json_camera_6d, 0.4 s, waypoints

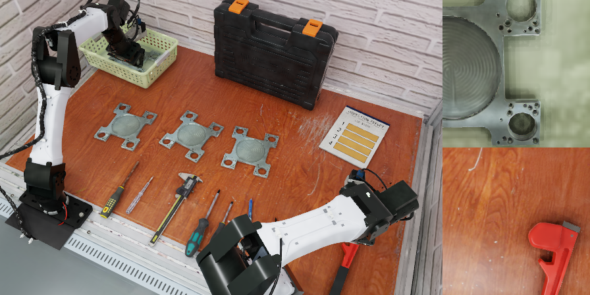R 273 175 819, 10 22 97, 97 20 -15, 55. L -307 -296 1249, 16 34 93, 87 41 -29, 64. Camera 882, 0 -60 -80
{"right": {"position": [0.273, 0.175, 0.819], "rotation": [0.227, -0.955, 0.192, 0.968, 0.200, -0.149], "gripper": 0.055}, "left": {"position": [-0.307, -0.296, 1.249], "rotation": [0.476, -0.849, 0.231, 0.866, 0.406, -0.294], "gripper": 0.064}}

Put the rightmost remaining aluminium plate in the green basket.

{"right": {"position": [0.272, 0.175, 0.819], "rotation": [0.229, -0.953, 0.196, 0.968, 0.201, -0.153], "gripper": 0.056}, "left": {"position": [-0.306, -0.296, 1.246], "rotation": [0.466, -0.855, 0.228, 0.870, 0.396, -0.294], "gripper": 0.065}}
